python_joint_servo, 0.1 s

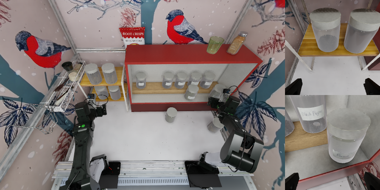R joints -28 80 47 9 -13 -5, 396 -474 216, 89 -23 -40, -25 -97 -1, 91. L joints 16 52 44 -19 14 7, 321 354 256, 90 0 -44, 0 -100 0, 92. Camera -123 66 883, 65 0 -76, -1 -100 0
right.servo_j([-0.487, 1.388, 0.820, 0.154, -0.224, -0.081])
right.gripper.move(0.091)
left.servo_j([0.277, 0.912, 0.775, -0.328, 0.247, 0.121])
left.gripper.move(0.092)

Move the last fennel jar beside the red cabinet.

right.servo_j([-0.314, 1.291, 0.826, -0.052, 0.098, 0.055])
right.gripper.move(0.092)
